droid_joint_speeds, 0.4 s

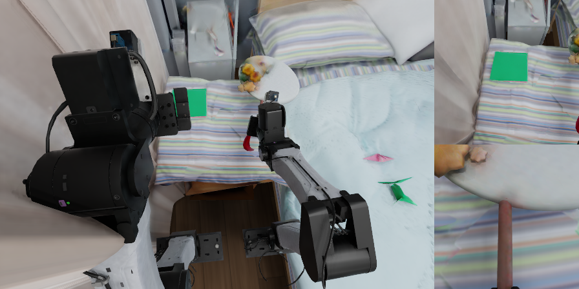R joints 4 82 40 0 8 16, 389 -139 338, 75 -9 -65, -22 -97 -12, 11. L joints 0 75 121 -86 1 0, 268 139 667, 76 0 -65, 0 -100 0, 95. Camera 28 37 1008, 38 -2 -92, -10 -100 -2

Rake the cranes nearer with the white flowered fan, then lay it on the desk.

[0.28, 0.12, -0.28, 0.37, 0.02, -0.07, 1.00, 0.00, 0.00, 0.00, 0.00, 0.00, 0.00, 0.00]
